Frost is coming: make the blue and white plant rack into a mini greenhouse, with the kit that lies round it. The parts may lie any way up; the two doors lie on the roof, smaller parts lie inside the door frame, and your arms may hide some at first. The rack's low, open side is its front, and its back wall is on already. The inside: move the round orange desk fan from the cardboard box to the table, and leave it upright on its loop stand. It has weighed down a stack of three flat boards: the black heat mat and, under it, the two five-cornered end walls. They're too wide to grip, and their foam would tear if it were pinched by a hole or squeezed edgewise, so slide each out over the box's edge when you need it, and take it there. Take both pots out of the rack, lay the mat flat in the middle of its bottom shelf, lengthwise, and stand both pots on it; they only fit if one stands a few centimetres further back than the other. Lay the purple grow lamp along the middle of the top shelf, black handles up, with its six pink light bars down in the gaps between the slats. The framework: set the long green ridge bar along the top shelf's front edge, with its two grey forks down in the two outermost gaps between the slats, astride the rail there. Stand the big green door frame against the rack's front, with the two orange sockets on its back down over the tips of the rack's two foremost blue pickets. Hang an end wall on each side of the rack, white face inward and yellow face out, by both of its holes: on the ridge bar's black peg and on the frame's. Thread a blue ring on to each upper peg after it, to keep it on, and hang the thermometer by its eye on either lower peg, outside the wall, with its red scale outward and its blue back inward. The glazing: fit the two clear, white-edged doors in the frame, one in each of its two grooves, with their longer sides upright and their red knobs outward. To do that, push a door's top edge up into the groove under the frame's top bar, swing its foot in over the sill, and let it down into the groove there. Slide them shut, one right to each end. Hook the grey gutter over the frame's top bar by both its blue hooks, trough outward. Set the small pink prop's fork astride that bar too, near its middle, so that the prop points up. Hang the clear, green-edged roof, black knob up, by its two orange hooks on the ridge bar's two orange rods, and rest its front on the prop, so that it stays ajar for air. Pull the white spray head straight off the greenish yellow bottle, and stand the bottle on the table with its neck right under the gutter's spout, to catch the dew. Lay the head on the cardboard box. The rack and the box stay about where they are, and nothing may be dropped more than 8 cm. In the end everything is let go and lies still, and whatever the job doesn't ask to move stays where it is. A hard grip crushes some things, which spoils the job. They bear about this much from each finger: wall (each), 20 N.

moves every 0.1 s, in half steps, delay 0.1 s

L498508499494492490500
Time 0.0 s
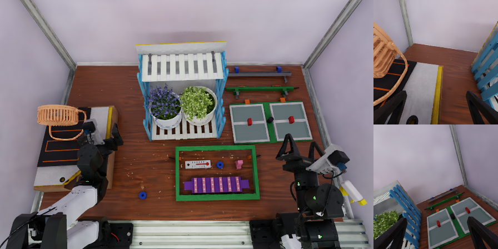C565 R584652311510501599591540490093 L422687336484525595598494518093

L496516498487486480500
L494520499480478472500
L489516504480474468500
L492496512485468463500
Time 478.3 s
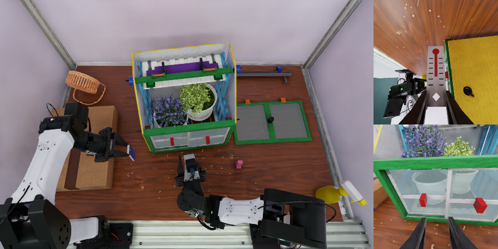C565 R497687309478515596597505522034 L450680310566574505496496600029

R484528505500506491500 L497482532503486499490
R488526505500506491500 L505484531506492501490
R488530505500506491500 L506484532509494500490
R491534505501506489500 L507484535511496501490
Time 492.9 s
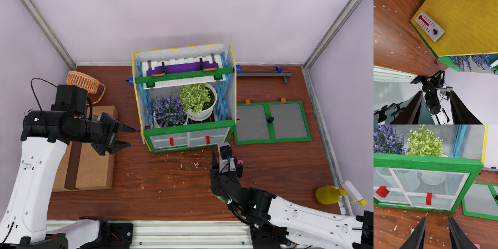C565 R526683311481537591598497521034 L460653311563575519538449577042

R571506510481490493500 L532482498539532502500
R569506514483488494500 L534480499540532500500
R563502518484488497500 L534478499538532499500
R555496520488488501500 L534478499538532499500
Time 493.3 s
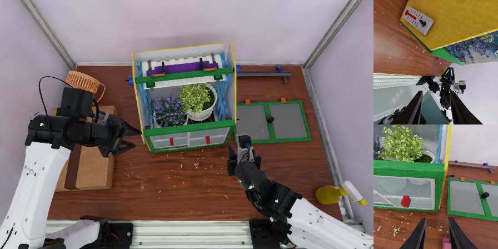C565 R542680316484544588598497519034 L465653310566573519549439562042

R548492526490486502500 L533480501539532497500
R548480535493488505500 L535482497539532497500
R546470543496490507500 L535482497538532496500
R541466547501490507500 L537480498538532496500
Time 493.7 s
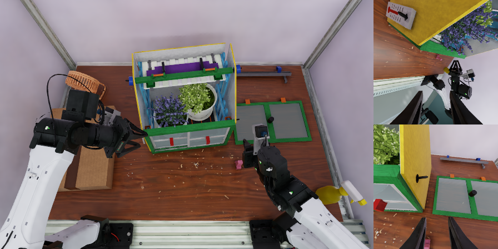C565 R555680322487551585599498516034 L469652309569570518556432548042

R541472549500492504500 L537480498538530496500
R521478535503490504500 L529482501533524496500
R522474537504492504500 L528480498533524496500
R532476545504496504500 L530480499536526495500
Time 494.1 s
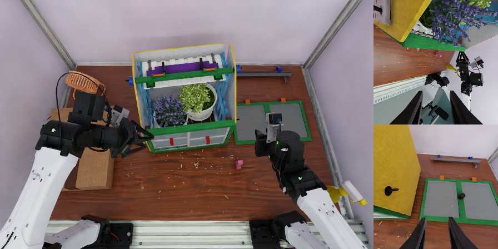C565 R565680329489555583599499513034 L473652308572567516559428535042

R550476558504500502500 L535482497536528495500
R534472548506500501500 L530482499531524495500
R530472548506498501500 L530482499534524494500
R537472552506498501500 L532482498535526493500
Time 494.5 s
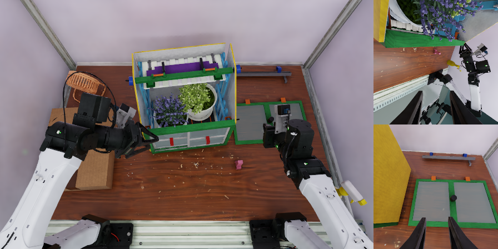C565 R573681336493559580600499509034 L477652307575565515561424523042

R554476562502502501500 L538484494537530494500
R541478547 L531480495534524494500
R537480547503500499500 L533480496535526493500
R539482548502500501500 L533484496535526493500
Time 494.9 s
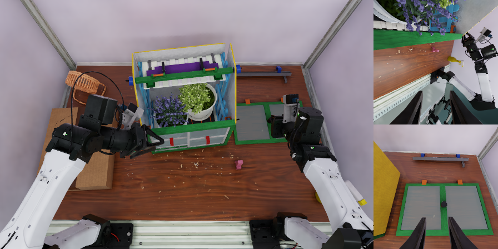C565 R582681344496562578600499506034 L481652305577563512562422510042

R553486560498502499500 L538484494538530492500
R543490544 L533482496535524493500
R537494543498500499500 L533484496536526491500
R534498548497500501500 L536486495536528491500
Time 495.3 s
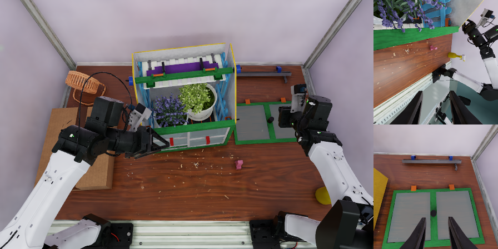C565 R590681352499564577600498502034 L484653304579561509561421499042

R547500563497504501500 L542486492538530490500
R537500547 L537484494536526491500
R532504547499500502500 L538488494536526491500
R532508553499498502500 L540490495538528490500
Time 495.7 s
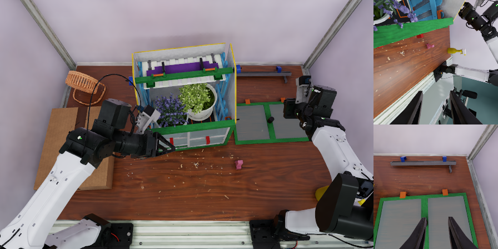C565 R597684361502567574600498499034 L489654302581558505558420484042

R540510569500500500500 L546492493539532488500
R537522570497500501500 L549498491542534487500
R533526570 L550500493542534487500
R527526567497498501500 L550504493541532489500
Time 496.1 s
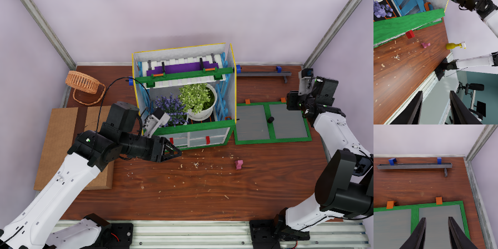C565 R604688372503570572600498498034 L494656299583555500552421468042

R528530565497496501500 L553506497544532488500
R528532565496496503500 L555508498546532489500
R525534562495496502500 L555510498544532488500
R525534562 L555514501546530489500
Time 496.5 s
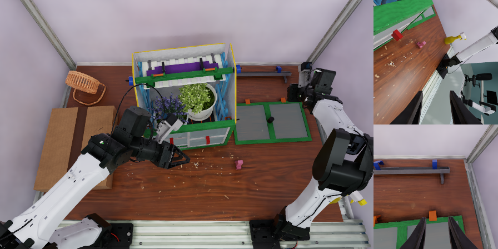C565 R609695384503572570600497498034 L501660296584554495545425452042

R524532563 L556518503548530488500
R523530562 L555518505547528490500
R515534561 L563528513554526491500
R505540558502498501500 L569538518560526492500
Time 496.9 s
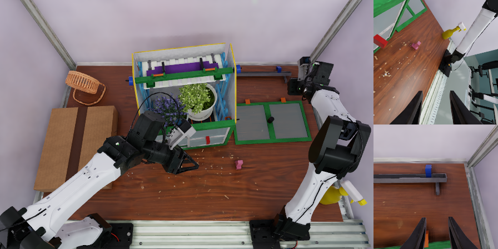C565 R614701395503573568600497498034 L508665294584553489535431437042

R498530541 L556530521553520493500
R494516521 L557532528555518493500
R493498510 L563532535560516492500
R494486508 L557526530555514492500
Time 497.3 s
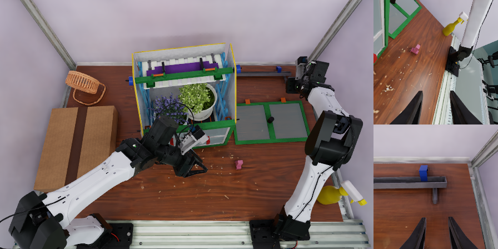C565 R615708400503574567600497498034 L515673295583554489527443423042

R494486508 L561534535557514493500
R494486508 L560530541557512493500
R494486508 L558522540555510492500
R494486508 L553520537551508492500
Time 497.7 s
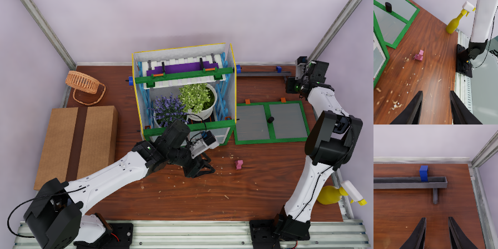C565 R615708400503574568600497499034 L522682297582557492521457412042

R496486507 L549512536546506492500
R499488506 L546510534544506493500
R502488505 L541510529539504493500
R501490503 L537502525535504493500
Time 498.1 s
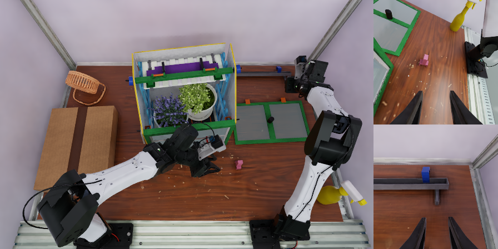C565 R614707400503573568600497499034 L527688300582558496517470406042

R501492503 L531492522531502491500
R500494500 L527492518526502493500
R500496500 L527494518523502494500
R500496500 L526500515523504494500
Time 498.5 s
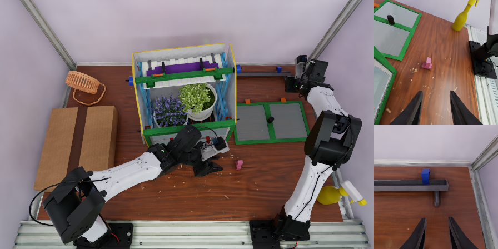C565 R614707401503573569600497499034 L530690301582557500516476404042

L529502514523504494500
L529498514523504494500
L525492512521502493500
L522488513519502494500
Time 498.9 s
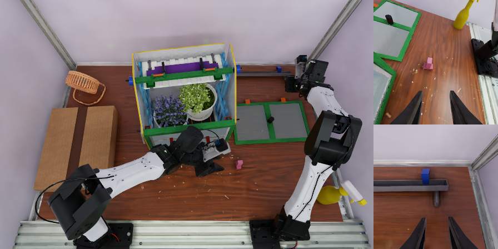C565 R614707401503573569600497499034 L531692302582558500515479403042

L521484512519502494500
L519486512517502493500
L519484512517502493500
L519484512517500493500
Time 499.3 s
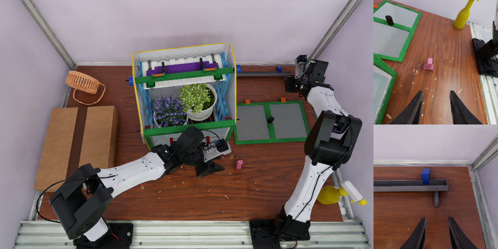C565 R614707401503573569600497499034 L531692302582557501515481403042

L515486510513500495500
L512488508511500496500
L505492507505500498500
L504492506
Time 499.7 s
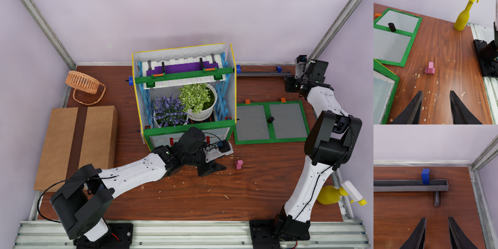C565 R614707401503573569600497499034 L533692303583556504514486402042

L503494504
L504494502
L502494501
hold
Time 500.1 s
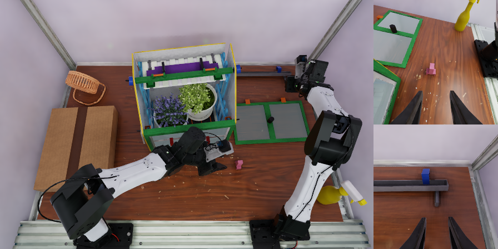C565 R614707401503573569600497499034 L534691303583555504514487402042

hold
hold
L509510504507500499500
L519518512516502499500
L526526515521502499500
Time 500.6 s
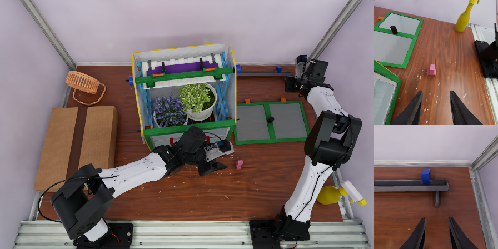C565 R614706401503573569600497499034 L534691303583555505514487402042

L527528513520504501500
L522516513519502498500
L517508511514502498500
L514506507513502497500
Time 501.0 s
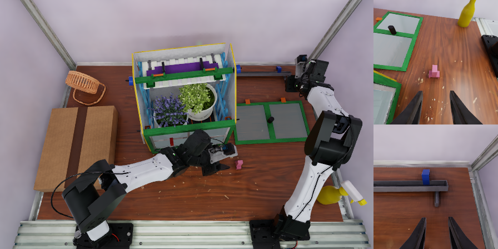C565 R614706401503572569600497499034 L537697305583556507512495401042

L512510504509502500500
L510514503507502499500
L510516503506502501500
L508512502
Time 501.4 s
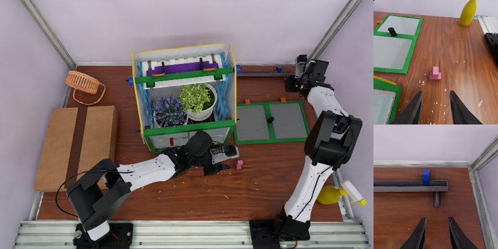C565 R614706401503572569600497499034 L539698305583556509511499401042

L506508501
L504502500
hold
hold
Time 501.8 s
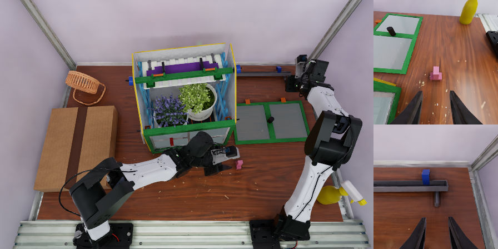C565 R614706401503572569600497499034 L539700305582556509511500401042

hold
hold
R501518516 L522510504
R504532529499502502500 L539518506501498498500
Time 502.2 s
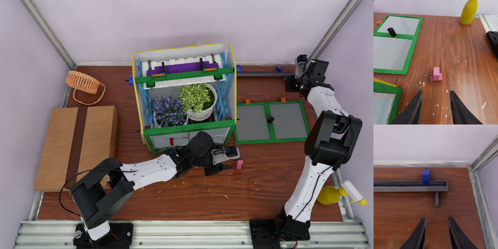C565 R614706401503572569600497499034 L540699306583555509511501401042

R504536533 L539518508
R502560532495502502500 L533520505
R497582523489500504500 L526514506
R497584521487500503500 L528510507
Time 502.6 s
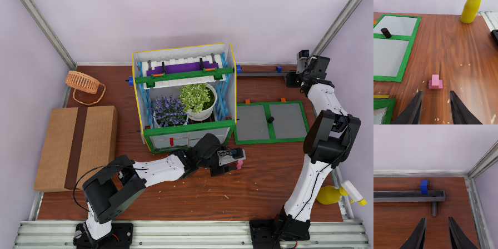C565 R615704406504569572600496498034 L546703306583556509510502400042

R495576515489500504500 L521508503
R496566512490502502500 L517508502
R496560512492500503500 L514508503
R496560513492500503500 L514508503496498500500
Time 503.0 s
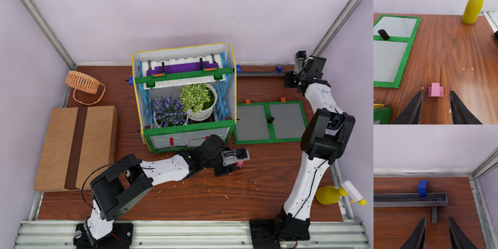C565 R615708409503570572600497499034 L549705306583555510510503401042

R496566512490500502500 L514510503
R496570509490500502500 L513510502
R493568505488500501500 L509510500
R493562501488500501500 L504508497
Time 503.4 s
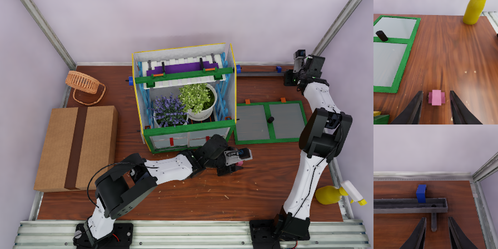C565 R616709412503569572600497499034 L552706307583555510510503401042

R496556498490502502500 L501504498
R497554496490502502500
R499554497490502502500
R499554497490502502500
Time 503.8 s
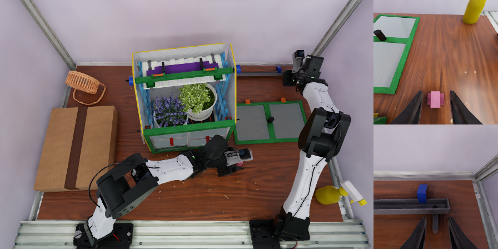C565 R615710412503569572600497499034 L552707307583555509510502400042

R498550495490502502500
R499536493493502501500
R499514497
hold
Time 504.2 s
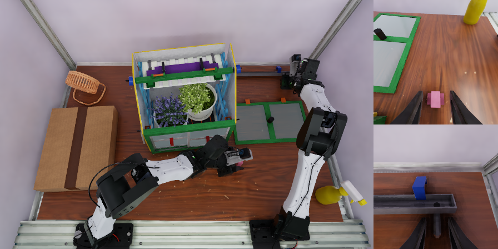C565 R615717412502572569600498499034 L552707307583555510511501401042

R502496501
hold
hold
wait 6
R498498499500498500466 L500502500500500500460
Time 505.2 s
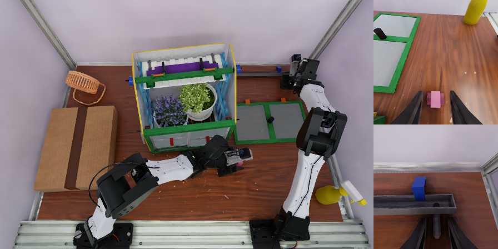C565 R615717412503572569600498498034 L552707307583555509511501401042

R498498499500498500466 L500502500500500500460
R501498498500500500486 L500500500500500500479
R501498498500500500492 L498502499499500502489
R501498498498500499491 L498502499499500502489
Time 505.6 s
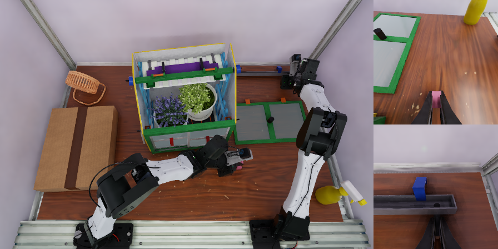C565 R615717412503572569600498498009 L552707307583555510511501401011

R499500497498500499491 L498500499500500500489
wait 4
R499480484495500502491 L491488491497500505490
R502462470491500505491 L483476485496500509490
R502436465492500503491 L483454480496500507490
R503412468 L484434479
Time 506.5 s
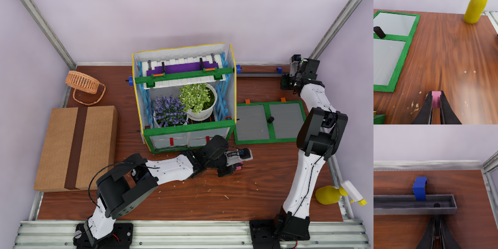C565 R614716410502574567600499498009 L551707306582557509511500401011

R503386484507498499491 L491410482502500496490
R506374492514500498491 L497396487504500491490
R508402497513500497491 L501416494504500491490
R509436500509500500491 L501440498504500493490
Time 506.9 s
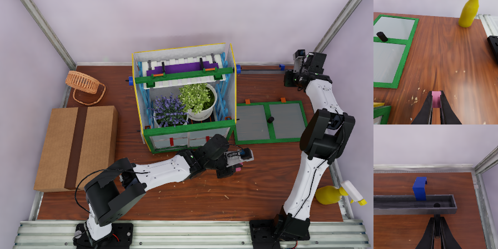C565 R614704407502575567600498499010 L550698303581558508510500401011

R509466500 L501464498
R509478500 L499474497
R509474504506500501491 L499472497
R510472507509500500491 L501472498
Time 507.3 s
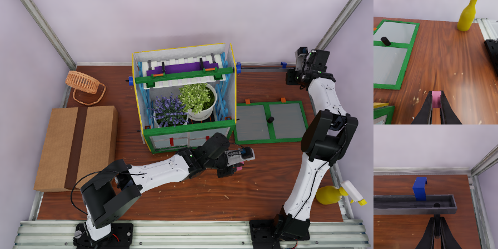C565 R614701406502575566600498499010 L550696303582557509510500401011

R508472506509500500491 L500470500
R505474507509500500491 L502474501
R500474509509498500491 L502484501
R496476509507498499491 L502494501
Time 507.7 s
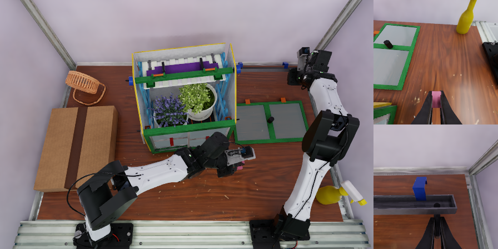C565 R615701405503575567600498498010 L550693303582556509510501401011

R496482507
R498490504
R498496504
hold
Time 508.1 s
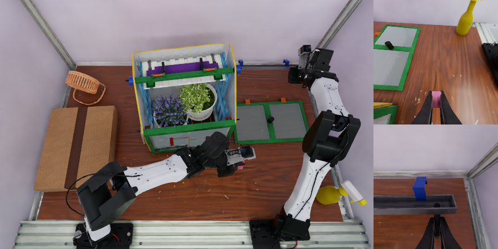C565 R615698406502573569600498499010 L550692303583555509511501401011

hold
hold
hold
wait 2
R501504498
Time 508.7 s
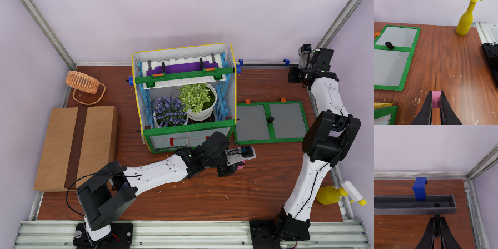C565 R615698407503572569600498499010 L550692303583555509511501401011

R501506498
R501506498
R499506497
R499506497
R501506498
R504484482506498501491 L472496493
R507460468513496502491 L444488488496500503490
R507438454518494500491 L416480481496500504490
R511434472521496499491 L430478483
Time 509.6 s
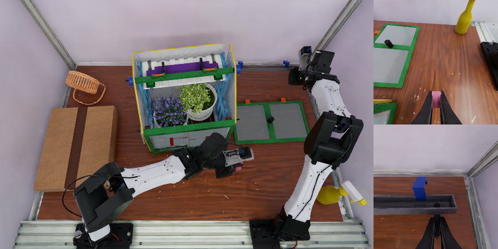C565 R615697403501572570600498500010 L547691302582556509511500401011

R513434469521496499491 L427478484
R510448458515496501491 L422488477496502504490
R508466435507494504491 L405498467494502508490
R508476453505496503491 L427498475495502506490
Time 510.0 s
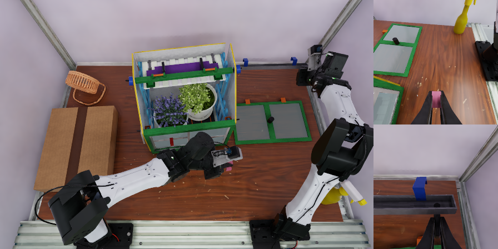C565 R617686396501565576600498501010 L536685300582556510513500401011

R508468453507496504491 L429492476496502504490
R505468449507496504491 L423494475496502504490
R503468430504494504491 L406496469494502508490
R506460425507494504491 L401488469495502506490
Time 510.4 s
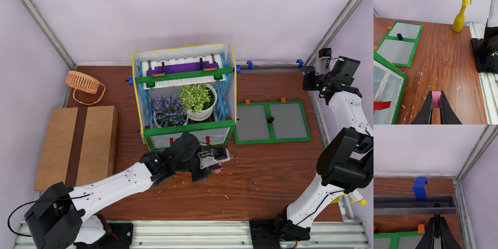C565 R618680388500563578600499501010 L526681297582556511514499401011

R506456425510494503491 L403484470494502504490
R501460427510494503491 L404492468493500505490
R493466428509492504491 L404496468490500506490
R490470426509490504491 L406496469490500506490
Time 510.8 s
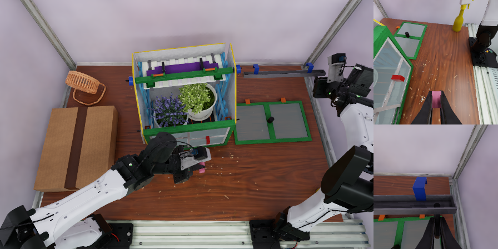C565 R620670376499558581600499502010 L512674296582555515518500402011

R488474425509488504491 L408496470491500505490
R483478422508486506491 L410496471491498505490
R479480421505486507491 L412496470489498504490
R473486420505484507491 L415496469489498504490
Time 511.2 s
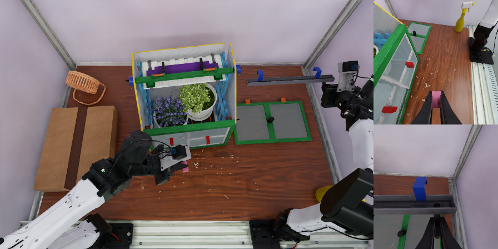C565 R620663365497553584600499505010 L500668295582554519522500402011

R468492415503484508491 L418496473490498502490
R465498413501484512491 L420490472491500500490
R464502415501484512491 L424484474492500498490
R459504415500486513491 L426476479496500496490
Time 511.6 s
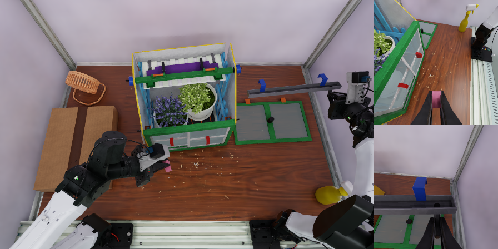C565 R618655351492547588599498510010 L485663294581554525530499405011

R455508415499486515491 L428466482499500493490
R455508420499488515491 L437466482499502493490
R450510424499492515491 L438468485499502493490
R447516427499496515491 L436470489500500491490
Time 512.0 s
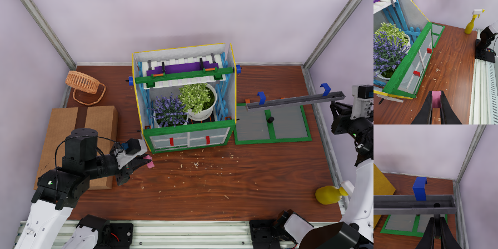C565 R613650338488542590599498514010 L472656296579551532538500407011

R449520437497498516491 L444476490500500491490
R448524448497502514491 L446480496500500491490
R448528456495506515491 L445482502498498490490
R449536464494510517491 L445482507500496491490
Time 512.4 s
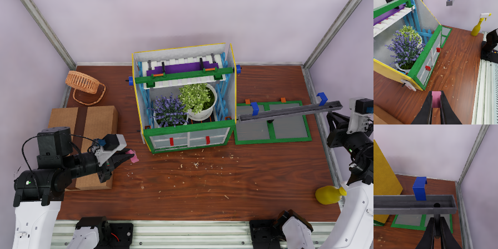C565 R605648327488537592599497514010 L460651299577549541545503411011

R443536467493514514491 L444482510500492491490
R438540472493520514491 L447482512500492491490
R458540481491520513491 L463486506500494491490
R463536484496524512491 L484490501500498491490
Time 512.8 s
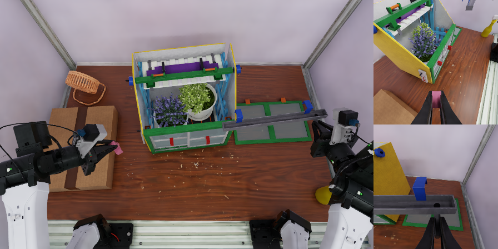C565 R592648321488534593599497514010 L449649304572550548554503416012

R464536487499530511491 L499496497497500492490
R470542492495526511491 L504496497497500492490
R470528492502528510491 L504498496497502492490
R475516497506534510491 L504498496497502492490
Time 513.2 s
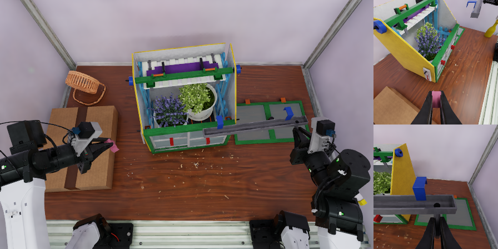C565 R580649317489531595599499512010 L447648305571550550555504417012

R475524501505530509491 L504498496497502492490
R474520503506528510491 L504498496497502492490
R481518506511532510491 L504498496497502492490
R467518504511526510491 L504498496497502492490
